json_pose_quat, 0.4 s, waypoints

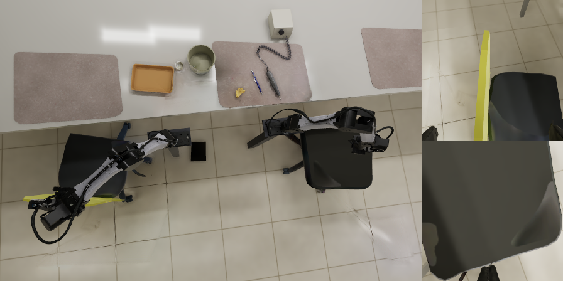R -156 -716 -14, -13 -33 -94, -93 36 0, 0. L -241 815 201, 18 71 -68, 97 -22 2, 92. Camera -225 244 1379, 14 -10 -98, -12 -99 9
{"right": {"position": [-0.156, -0.716, -0.014], "rotation": [0.149, 0.558, -0.810, 0.100], "gripper": 0.000}, "left": {"position": [-0.241, 0.815, 0.201], "rotation": [0.239, -0.715, -0.575, -0.318], "gripper": 0.092}}

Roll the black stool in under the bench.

{"right": {"position": [-0.174, -0.736, -0.106], "rotation": [0.111, 0.555, -0.821, 0.076]}, "left": {"position": [-0.254, 0.824, 0.148], "rotation": [0.248, -0.717, -0.560, -0.332]}}
